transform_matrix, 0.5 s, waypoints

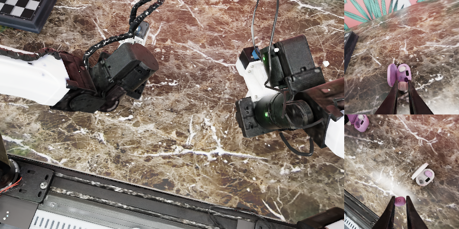R 205 -143 95, 27 33 -90, 52 -84 -15, 19. L 288 111 66, 78 3 -63, -13 -97 -21, 19. Camera -94 -70 700, 40 10 -91, 23 -97 0
right matrix: 0.810 0.522 0.267 0.205 0.431 -0.839 0.332 -0.143 0.397 -0.154 -0.905 0.095; gripper: 0.019
left matrix: 0.612 -0.132 0.780 0.288 -0.244 -0.969 0.027 0.111 0.753 -0.207 -0.625 0.066; gripper: 0.019

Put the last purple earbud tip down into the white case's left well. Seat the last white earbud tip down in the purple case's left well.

right matrix: 0.782 0.157 0.603 0.231 0.011 -0.971 0.239 -0.154 0.623 -0.180 -0.761 0.108; gripper: 0.015
left matrix: 0.585 -0.089 0.806 0.294 -0.203 -0.978 0.039 0.114 0.785 -0.187 -0.590 0.074; gripper: 0.016
